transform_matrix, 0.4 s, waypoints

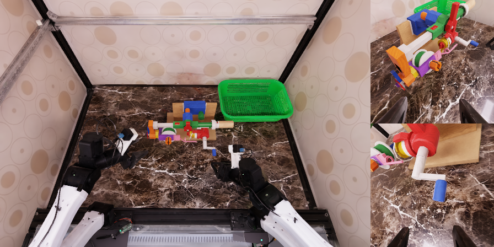R 205 -156 121, 64 54 -54, 24 -81 -53, 49. L 234 160 228, 55 -71 -44, -79 -62 0, 60. Camera -89 -15 912, 53 0 -85, 0 -100 0
right matrix: 0.728 0.237 0.644 0.205 -0.214 -0.813 0.541 -0.156 0.651 -0.532 -0.541 0.121; gripper: 0.049
left matrix: 0.275 -0.786 0.554 0.234 -0.345 -0.619 -0.706 0.160 0.897 0.003 -0.441 0.228; gripper: 0.060

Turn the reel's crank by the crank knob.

right matrix: 0.584 0.135 0.801 0.206 -0.160 -0.948 0.276 -0.164 0.796 -0.289 -0.532 0.132; gripper: 0.051
